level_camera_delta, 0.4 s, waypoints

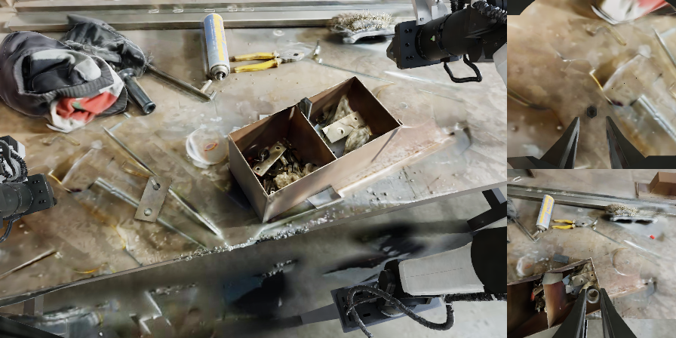R 268 405 445, -13 78 61, 98 -1 22, 19. L -422 643 262, -16 88 45, 95 0 33, 37. Camera 700, 3 89 46, 100 -4 0

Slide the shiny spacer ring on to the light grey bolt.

R446455472509491503496 L499510500500500499499
